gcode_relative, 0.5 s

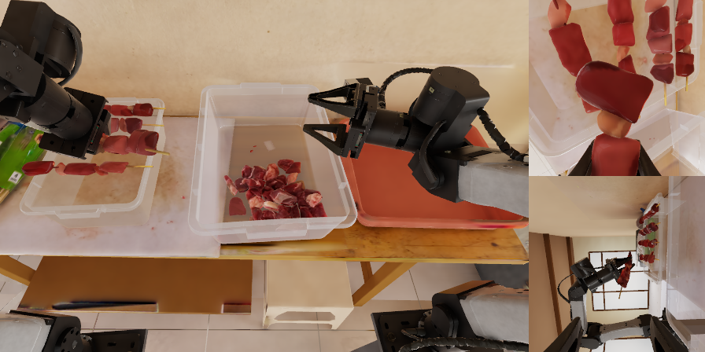R 295 -97 268, 34 94 -1, -2 0 -100, 60. L 315 273 207, 44 4 -90, 87 -28 41, 30. Camera -59 11 570, 61 -5 -79, -7 -100 2

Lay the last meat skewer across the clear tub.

T1 G91 G1 X0.0 Y0.0 Z0.0 A0.0 B0.0 C0.0 S59.9
T2 G91 G1 X-15.8 Y57.2 Z-12.5 A12.1 B8.7 C11.5 S0.0
